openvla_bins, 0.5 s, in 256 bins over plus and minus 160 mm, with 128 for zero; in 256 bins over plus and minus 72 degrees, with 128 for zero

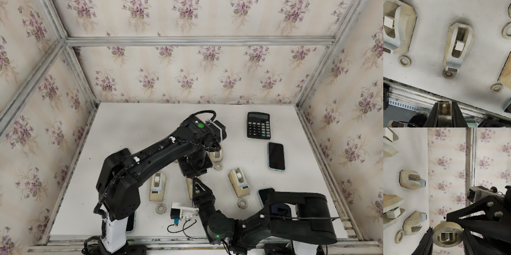R 14 195 761, -35 -72 60, 1 -64 -77, 37. L 6 167 773, -6 64 76, 93 -23 27, 17. Camera 870, 1 -64 -77

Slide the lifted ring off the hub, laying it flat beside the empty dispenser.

131 135 123 128 128 128 72 125 123 133 128 128 128 22
